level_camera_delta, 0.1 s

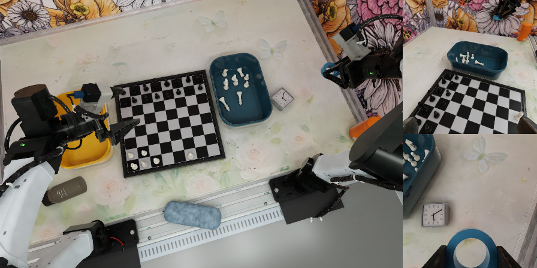R 367 637 383, -43 80 42, 78 9 62, 47. L -180 573 245, 83 29 48, 51 -2 -86, 91. Camera 792, 0 96 29, 100 0 0

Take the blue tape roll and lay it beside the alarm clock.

R525543496503494492455 L500500500500500500501
